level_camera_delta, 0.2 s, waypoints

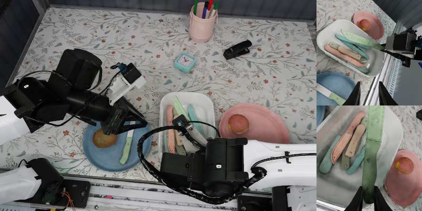R 111 593 216, 6 79 61, 82 -39 42, 18. L -43 515 259, 81 59 2, 35 -45 -82, 29. Camera 703, 0 87 50, 100 0 0

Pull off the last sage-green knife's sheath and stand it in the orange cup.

R519479509524486483482 L506486503509515484499
